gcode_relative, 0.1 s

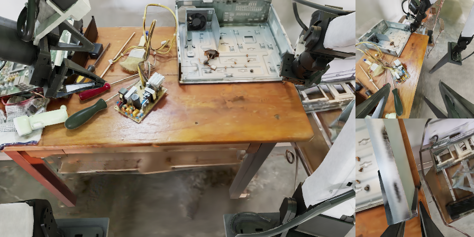R 424 -355 28, 44 -10 -89, -28 -96 -3, 21. L 249 130 251, 24 -78 -58, -95 -31 2, 91. Camera -82 0 548, 58 -4 -81, -4 -100 2

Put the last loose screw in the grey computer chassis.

T1 G91 G1 X-0.5 Y-0.1 Z-0.1 A-0.2 B0.1 C-0.1 S21.1
T2 G91 G1 X0.0 Y0.0 Z0.0 A0.0 B0.0 C0.0 S91.8
